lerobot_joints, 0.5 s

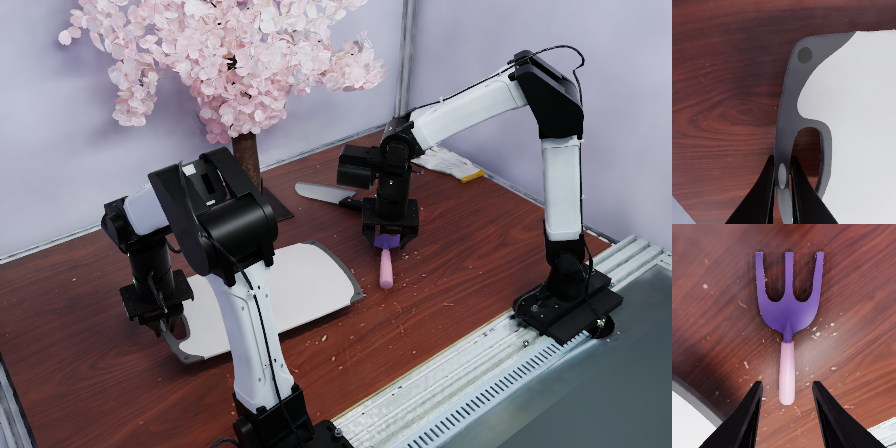R joints 40 103 70 -54 12 79, 271 -108 67, 17 -11 -98, -62 -78 -2, 49. L joints 5 101 65 -48 2 13, 329 330 52, 11 -1 -99, -14 -99 0, 17. Camera -429 535 788, 65 -48 -58, -60 -80 0
{"right_j1.pos": 40.5, "right_j2.pos": 103.1, "right_j3.pos": 70.2, "right_j4.pos": -54.3, "right_j5.pos": 11.8, "right_j6.pos": 79.5, "right_grip.pos": 52, "left_j1.pos": 5.1, "left_j2.pos": 100.5, "left_j3.pos": 64.7, "left_j4.pos": -47.8, "left_j5.pos": 2.1, "left_j6.pos": 12.7, "left_grip.pos": 17}

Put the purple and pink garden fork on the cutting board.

{"right_j1.pos": 40.0, "right_j2.pos": 107.9, "right_j3.pos": 64.1, "right_j4.pos": -44.1, "right_j5.pos": 11.9, "right_j6.pos": 79.9, "right_grip.pos": 52, "left_j1.pos": 5.1, "left_j2.pos": 100.5, "left_j3.pos": 64.7, "left_j4.pos": -47.9, "left_j5.pos": 2.1, "left_j6.pos": 12.7, "left_grip.pos": 0}
